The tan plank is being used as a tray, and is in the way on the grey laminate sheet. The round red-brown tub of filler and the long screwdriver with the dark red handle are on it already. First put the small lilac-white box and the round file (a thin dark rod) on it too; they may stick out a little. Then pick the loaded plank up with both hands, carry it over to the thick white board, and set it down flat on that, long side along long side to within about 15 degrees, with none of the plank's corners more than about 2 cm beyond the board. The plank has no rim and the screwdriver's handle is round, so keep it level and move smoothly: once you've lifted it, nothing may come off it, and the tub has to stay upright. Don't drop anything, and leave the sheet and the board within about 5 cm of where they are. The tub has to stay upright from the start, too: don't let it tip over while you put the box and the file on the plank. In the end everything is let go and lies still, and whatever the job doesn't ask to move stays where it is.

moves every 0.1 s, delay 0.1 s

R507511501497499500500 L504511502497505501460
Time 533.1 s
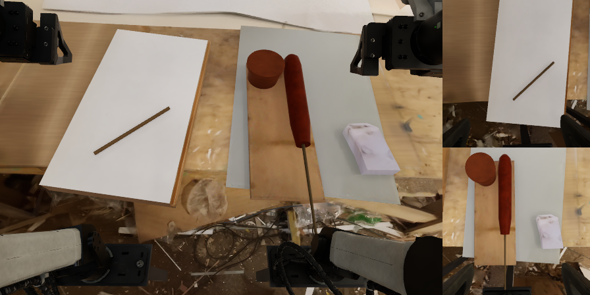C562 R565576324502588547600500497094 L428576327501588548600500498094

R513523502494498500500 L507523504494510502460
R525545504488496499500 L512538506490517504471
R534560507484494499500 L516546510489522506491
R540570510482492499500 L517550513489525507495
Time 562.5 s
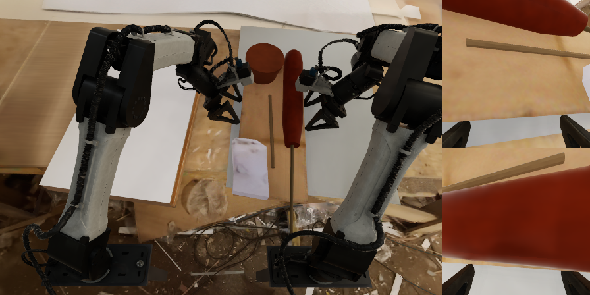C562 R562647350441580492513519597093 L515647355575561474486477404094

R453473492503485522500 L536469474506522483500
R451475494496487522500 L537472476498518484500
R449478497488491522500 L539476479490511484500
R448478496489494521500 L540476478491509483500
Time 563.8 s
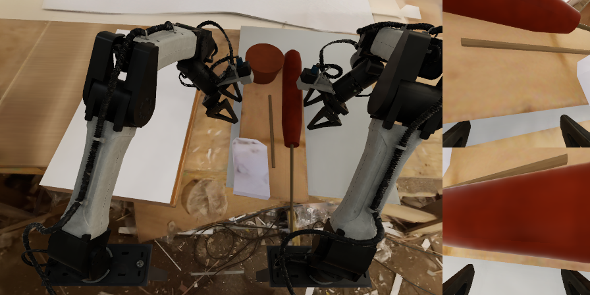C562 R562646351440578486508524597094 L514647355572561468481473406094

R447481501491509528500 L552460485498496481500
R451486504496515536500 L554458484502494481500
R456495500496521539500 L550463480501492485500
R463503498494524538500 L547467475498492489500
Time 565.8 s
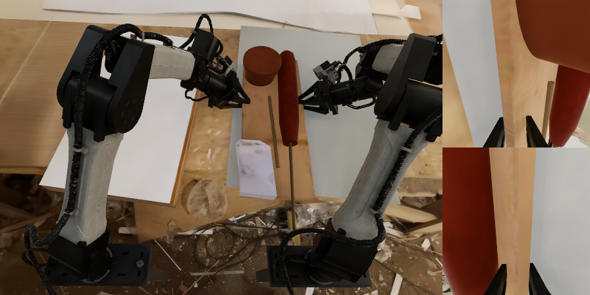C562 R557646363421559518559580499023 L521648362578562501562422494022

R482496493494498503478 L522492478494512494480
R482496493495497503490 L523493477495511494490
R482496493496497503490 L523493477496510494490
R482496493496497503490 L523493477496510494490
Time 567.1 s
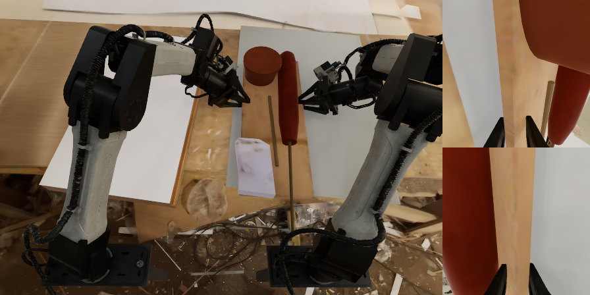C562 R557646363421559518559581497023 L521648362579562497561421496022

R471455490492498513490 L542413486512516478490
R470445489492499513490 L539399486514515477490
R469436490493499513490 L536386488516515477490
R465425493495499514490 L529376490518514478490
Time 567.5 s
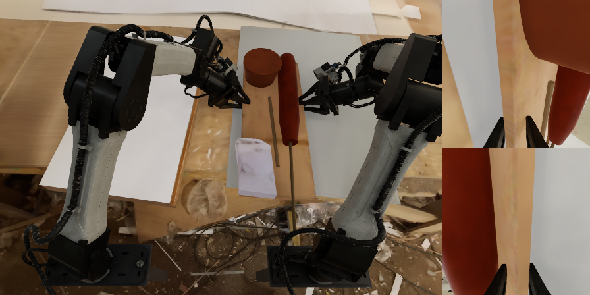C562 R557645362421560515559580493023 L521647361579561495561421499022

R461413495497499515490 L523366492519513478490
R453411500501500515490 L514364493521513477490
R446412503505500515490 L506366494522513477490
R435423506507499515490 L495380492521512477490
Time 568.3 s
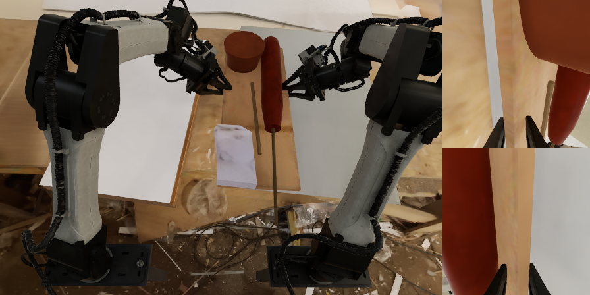C562 R541633364420558513558581495023 L504635362578562496562422500022

R398445507511493513490 L456417487513507478490
R394441509513493513490 L453419490512505479490
R392440509514492512490 L452423492511504479490
R392442509514492512490 L453429494508503480490
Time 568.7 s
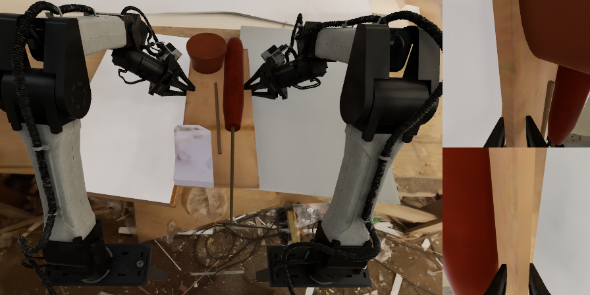C562 R515634365419558509558581496023 L479635362578562498562422504022

R393447509514492512490 L455439495506501481490
R398454509513492511490 L461446495504501481490
R399459509512491511490 L465450494502500483490
R406461508512490512490 L472452495501500484490
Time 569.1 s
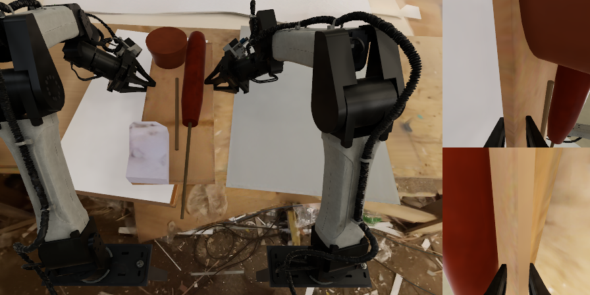C562 R490632367419558508558581499023 L454633363579561502561421504022

R412461505513490513490 L479452494501499485490
R424461501513490513490 L491455496503500485490
R432461500513490513490 L498457500505500486490
R442462500513491513490 L508458501504500486490
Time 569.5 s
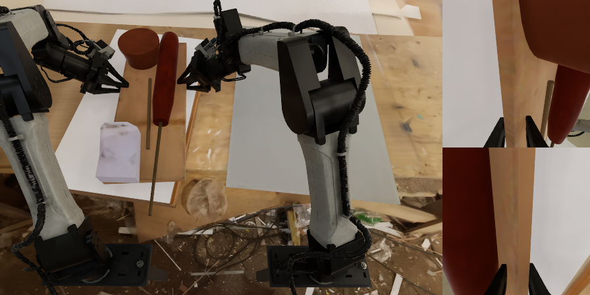C562 R473635370419558506558581501023 L437636364579562504561421505022

R448462498513491513490 L514459500504500486490
R455464495511491513490 L521458497502500485490
R459466493510491512490 L525459495500500485490
R461467493510491512490 L527460496500500485490
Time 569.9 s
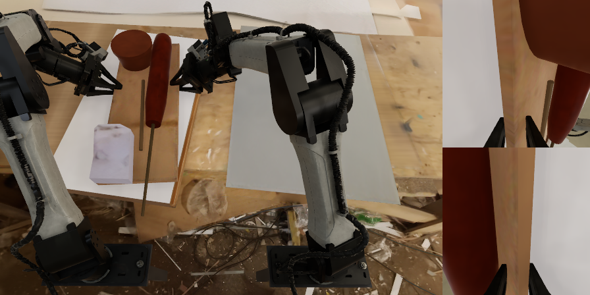C562 R469637370419558507558581503023 L433638365579561506561421504021

R461468492509491512490 L527462496500501485490
R473499489504494504490 L518483496501503492490
R485529486498498495490 L510505496502505498490
R485528486499497496490 L510504496502505498490
R484527486499497496490 L511503496502505497490
R484526486498497496490 L511502496502506498490
R484526486498497496490 L511502496502506498490
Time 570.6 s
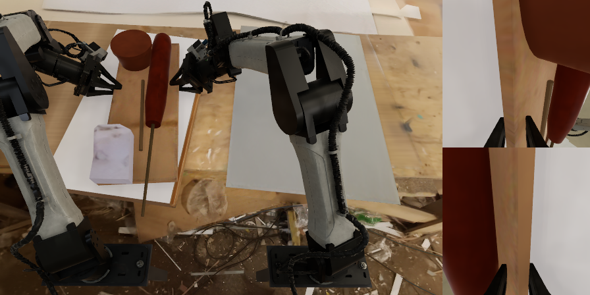C562 R469637370419558507558581503023 L432638365579561506561421503021

R484526486498497496490 L511503496502505498490
R484526486498497496490 L511502496502505498490
R484526486498497496490 L511502496501505498490
R484526486498497496490 L511503496501506498490
R484526486498497496490 L511502496501506498490
R492517485499497497514 L511501490497506498514
R500508485499498497510 L512500484493507497512
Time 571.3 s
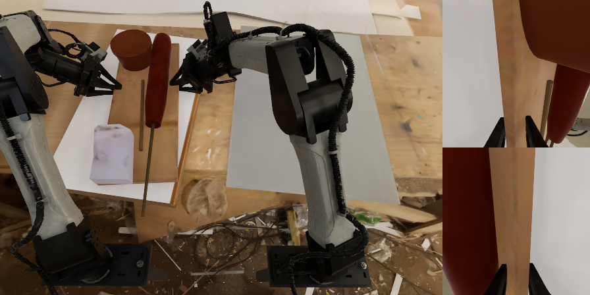C562 R469637370419558507558581503023 L432638365580560506560420503021

R513515483495500494508 L505504480491507499511
R527525483491503489500 L495512477488506502500
R534524482489503488500 L489513476488505503500
R540523482487504487500 L483513476489505504500
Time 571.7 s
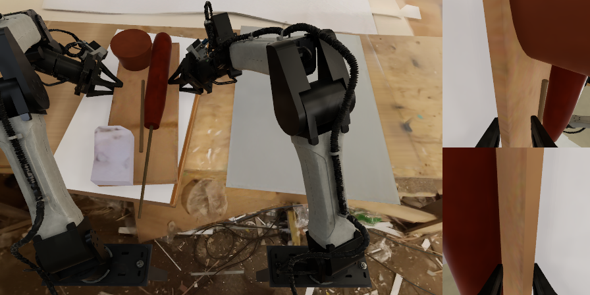C562 R469636370418556508557582506031 L433637365581558506558419502032

R543526482487505486500 L477515477490504506500
R547529485486506486500 L472516477491504507500
R549530488487507485500 L466518478492503509500
R551532492488508484500 L460520480493503511500
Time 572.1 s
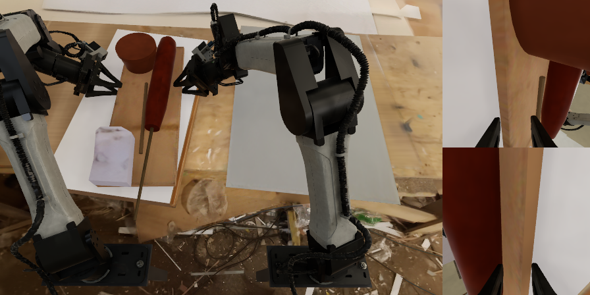C562 R473637368418557506557582502031 L432637364582558504558418502032

R525510500496504491500 L472505493505501510500
R498488507504500499500 L485490506516500509500
R503476508505500495535 L480479505518501514534
R514465510506500492535 L471467505518501519534
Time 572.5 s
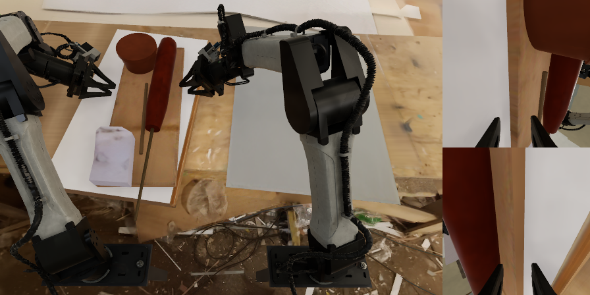C562 R476636368418557505558582500038 L429636363581558507558418501040

R524458509505501485519 L464460504515501525519
R530454506505501481500 L461456500511499528500
R528449508507500483500 L467450499509498525500
R526453506507500486500 L473444499510497521500
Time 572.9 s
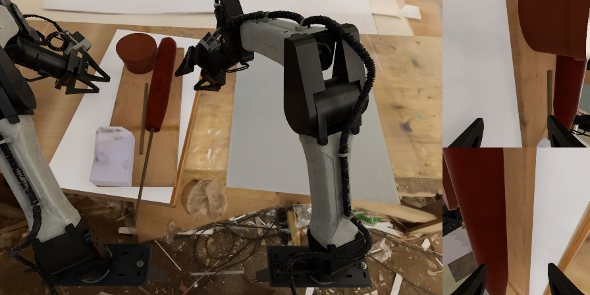C562 R478629369426567504567574500065 L422633365570571512572431492066

R522466502505500490500 L481451498509497514500
R518475501504500494500 L487460497507497509500
R514478503505501497500 L490468497505497506500
R511477506506501499500 L491470497505497505500
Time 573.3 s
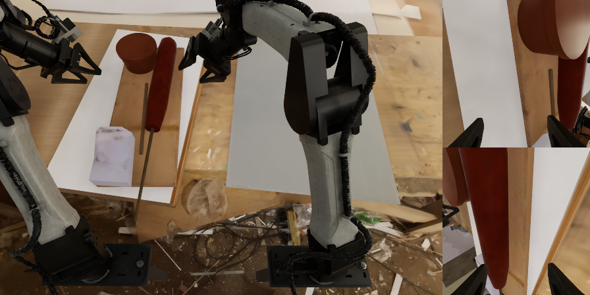C562 R481625368433574503574567500065 L419628366561578516579440489066

R509476509508501500500 L492469497505497504500
R509475509508501501500 L493469497505498503500
R507475509508500501500 L494470497505498503500
R504476507507500501500 L496475497504499502500
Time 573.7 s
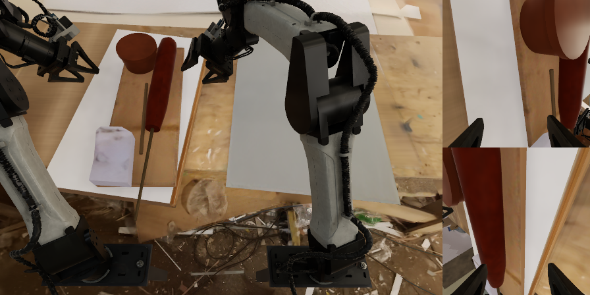C562 R483625368435576504576565500065 L417625366559579518581442489066

R500481504505500501500 L500483496
R498491501 L502494496
L503502497
R499505499 L502505498
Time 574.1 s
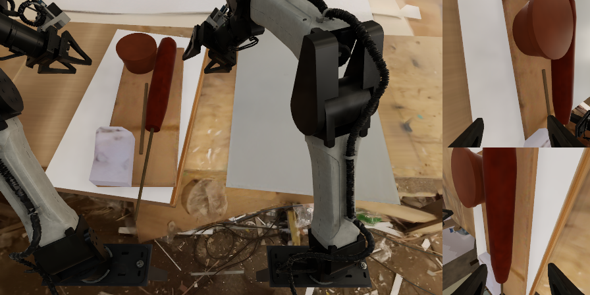C562 R484618370434574509575566504065 L416619366557579522582445487066

R499505499 L501505499
R498505499 L501505500
R498505499 L501504500
R498504499 L501504500
R499504500 L501504500
R500504500 L501504500
R500504500 L501504500
R500504500 L501504500
R500504500 L501504500
R500504500 L501504500
R500504500 L500504500
R500504500 L500503500
R500504500 L500503500
R500504500 L500503501
R500504500 L500503501
R500504500 L500502501
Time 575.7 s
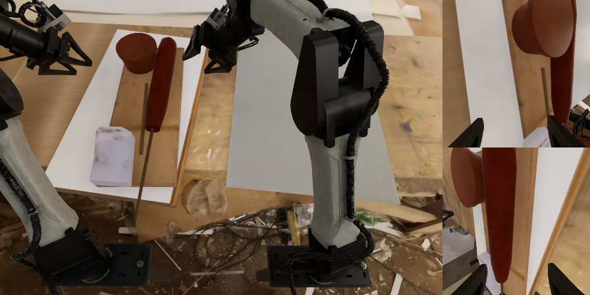C562 R484618370434575509575566504065 L416619365557579521582444488066

R500504500 L500502501
R500503500 L500502501
R500502500 L500502501
hold
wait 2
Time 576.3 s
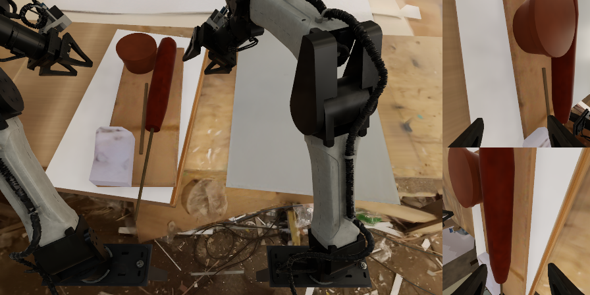C562 R484619370434575508575566503065 L416620365558579520582444488066

hold
hold
hold
hold
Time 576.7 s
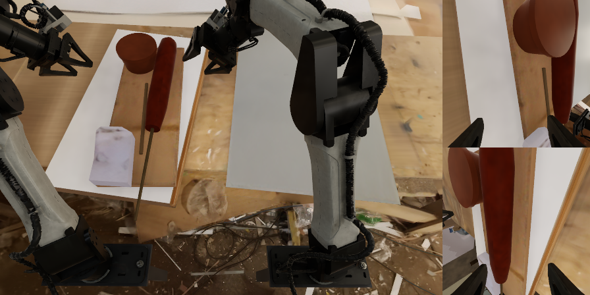C562 R484619370434575508575566503065 L416620365558579520582444488066

done
